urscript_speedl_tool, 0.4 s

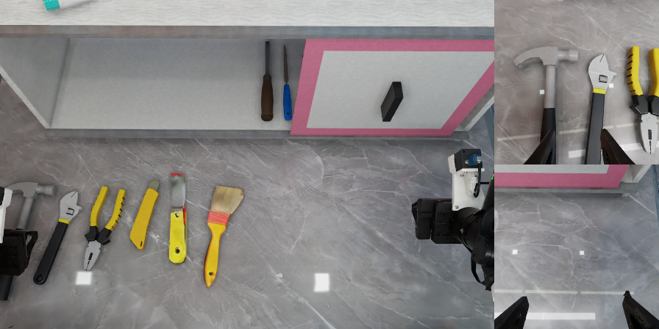R 337 758 262, 0 82 57, 100 0 0, 92. L -414 801 226, 9 81 58, 99 -4 -9, 45. Camera 879, -1 91 42, 100 1 0

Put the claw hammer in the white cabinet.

speedl(in_tool([0.000, 0.000, 0.000, 0.00, 0.00, 0.00]), a=5) # right
rq_move(7) # right
speedl(in_tool([-0.014, -0.036, -0.003, 0.03, -0.06, -0.02]), a=5) # left
rq_move(134) # left
